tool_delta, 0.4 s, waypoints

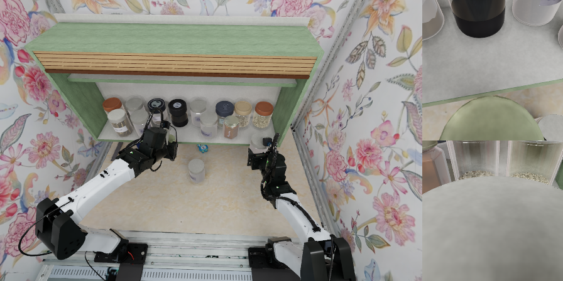R 208 668 491, -9 26 96, 100 0 10, 78. L -179 646 505, 17 60 78, 98 0 -22, 58. Camera 891, 0 78 63, 100 0 0

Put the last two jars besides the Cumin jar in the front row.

R526499491500508500459 L511495496503504498459
